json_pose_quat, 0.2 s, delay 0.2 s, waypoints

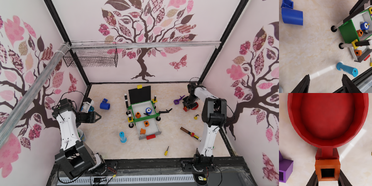R 411 -345 42, 4 0 -100, -87 -49 -3, 33. L 252 335 205, 40 -46 -79, -24 -89 40, 54. Camera -125 60 888, 64 -1 -77, -3 -100 -1
{"right": {"position": [0.411, -0.345, 0.042], "rotation": [0.009, -0.862, 0.507, -0.016], "gripper": 0.033}, "left": {"position": [0.252, 0.335, 0.205], "rotation": [0.228, 0.943, -0.072, 0.230], "gripper": 0.054}}

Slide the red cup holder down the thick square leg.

{"right": {"position": [0.407, -0.345, 0.031], "rotation": [0.006, -0.861, 0.508, -0.001], "gripper": 0.000}, "left": {"rotation": [0.230, 0.943, -0.074, 0.228]}}
